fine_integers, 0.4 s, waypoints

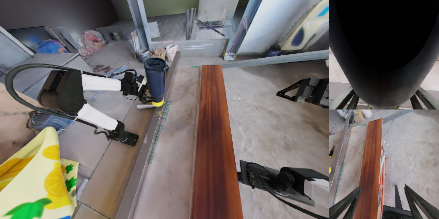R 233 -318 269, 62 22 -75, 7 -97 -22, 91. L 262 223 153, 10 -98 -16, -99 -11 5, 83. Camera -82 3 551, 51 27 -82, 29 -95 -13
23341,-31809,26907,-27434,38,-9684,9065,26164,22338,15329,14362,-12295,11644,8254

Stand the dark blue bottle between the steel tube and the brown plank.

23334,-31808,26895,-27441,30,-9670,9180,16353,12337,16029,10068,-14644,8569,5996
